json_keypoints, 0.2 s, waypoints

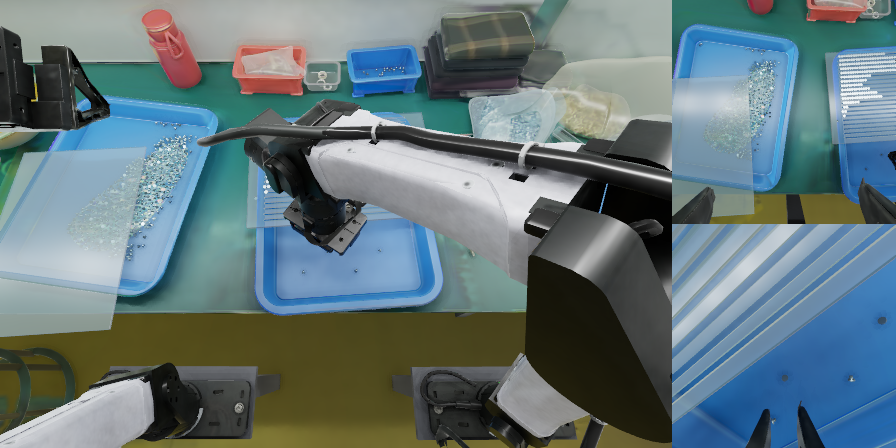R 244 17 57, 2 -3 -100, -57 -82 1, 15. L 276 275 312, 49 0 -87, 1 -100 1, 92. Camera 50 1 552, 40 0 -91, 0 -100 0
{"right": {"points": [240.7, 20.6, 176.5, 253.6, 31.0, 56.4, 233.6, 2.1, 56.9]}, "left": {"points": [216.8, 275.8, 416.1, 276.3, 219.5, 312.1, 275.2, 331.3, 311.0]}}

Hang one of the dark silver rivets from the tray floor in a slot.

{"right": {"points": [241.3, 20.8, 168.2, 254.1, 30.6, 48.0, 233.8, 2.5, 48.5]}}
